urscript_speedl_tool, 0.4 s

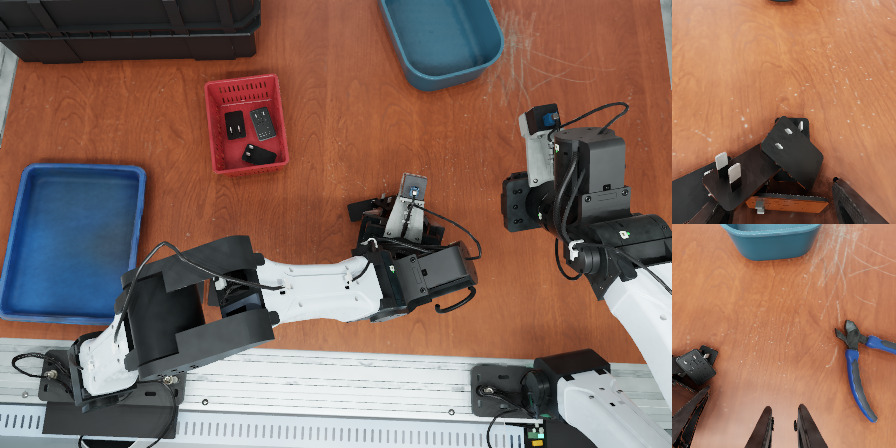R 257 723 256, -10 82 56, 98 0 18, 18. L 115 834 236, 14 67 73, 98 0 -19, 65. Camera 855, 2 96 26, 100 -2 0

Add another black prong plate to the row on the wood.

speedl(in_tool([0.000, 0.000, 0.000, 0.00, 0.00, 0.00]), a=5) # right
rq_move(204) # right
speedl(in_tool([0.000, 0.000, 0.000, 0.00, 0.00, 0.00]), a=5) # left
rq_move(78) # left
